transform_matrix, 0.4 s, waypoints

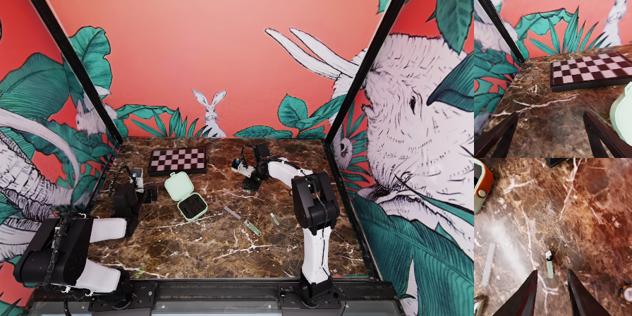R 420 -109 55, 21 40 -89, 89 -45 1, 41. L 384 324 107, 91 15 -38, 8 -98 -19, 91. Camera -105 -49 869, 64 -2 -77, -1 -100 2
right matrix: 0.392 0.895 0.215 0.420 0.799 -0.447 0.402 -0.109 0.456 0.014 -0.890 0.055; gripper: 0.041
left matrix: 0.400 0.077 0.913 0.384 -0.148 -0.978 0.147 0.324 0.904 -0.194 -0.380 0.107; gripper: 0.091

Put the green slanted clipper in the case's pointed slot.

right matrix: 0.348 0.921 0.173 0.417 0.816 -0.388 0.429 -0.102 0.462 -0.008 -0.887 0.042
